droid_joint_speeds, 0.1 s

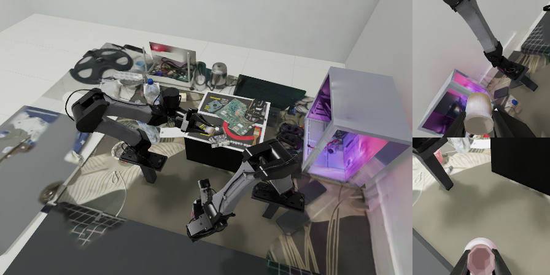R joints 135 111 56 -38 51 104, -115 -14 227, 58 51 -64, 58 -81 -12, 24. L joints -43 57 17 33 61 57, 91 29 422, -24 -97 -7, -59 20 -78, 30. Camera -456 -140 1083, 60 19 -78, 30 -95 0

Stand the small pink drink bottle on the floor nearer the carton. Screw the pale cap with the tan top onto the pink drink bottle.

[0.04, 0.08, 0.05, 0.01, -0.01, -0.02, 0.81, -0.27, 0.09, 0.16, 0.12, 0.08, 0.23, 0.75]
